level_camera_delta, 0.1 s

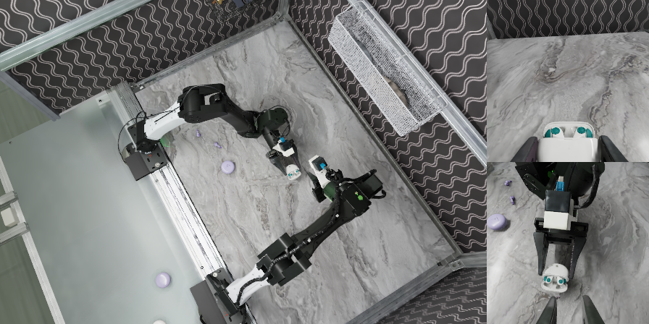R 216 1059 303, -44 57 69, 82 -7 57, 20. L 165 1176 349, 49 18 -85, -87 3 -49, 49. Camera 1238, 0 95 30, 100 0 0

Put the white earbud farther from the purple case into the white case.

R510486480498504498500 L498517513500495506457
